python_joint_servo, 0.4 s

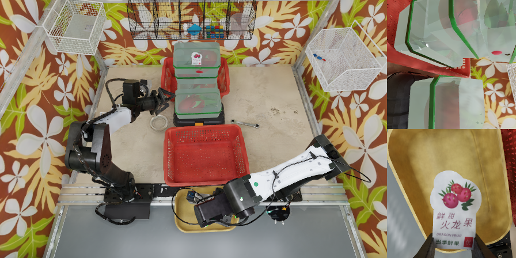R joints 111 83 69 -67 6 37, -81 -41 140, 5 16 -99, 96 -28 0, 38. L joints -7 87 47 4 46 -49, 371 141 160, 47 -78 -41, 2 -46 89, 73. Camera -185 27 887, 49 1 -87, 0 -100 -1
right.servo_j([1.935, 1.456, 1.199, -1.172, 0.110, 0.641])
right.gripper.move(0.038)
left.servo_j([-0.114, 1.518, 0.822, 0.068, 0.804, -0.854])
left.gripper.move(0.073)

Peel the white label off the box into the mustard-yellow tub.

right.servo_j([1.926, 1.476, 1.040, -0.997, 0.111, 0.638])
right.gripper.move(0.033)
left.servo_j([-0.079, 1.493, 0.854, -0.022, 0.826, -0.822])
